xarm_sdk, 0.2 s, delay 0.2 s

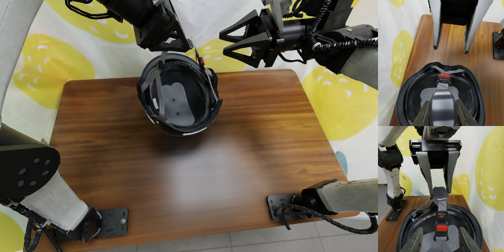R 320 -57 337, -1 100 -10, 100 0 -2, 44. L 318 37 346, 13 -68 -72, -98 -18 0, 32. Camera 19 55 580, 43 -7 -90, -8 -100 4
right.set_servo_cartesian([319.7, -56.6, 336.8, -166.8, -84.4, 77.0])
right.set_gripper_position(398)
left.set_servo_cartesian([317.8, 37.2, 345.9, 179.7, -44.0, -79.1])
left.set_gripper_position(291)

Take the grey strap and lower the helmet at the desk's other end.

right.set_servo_cartesian([320.8, -42.7, 330.9, -163.8, -84.3, 74.4])
right.set_gripper_position(396)
left.set_servo_cartesian([318.3, 36.8, 344.9, 179.5, -43.9, -79.0])
left.set_gripper_position(0)
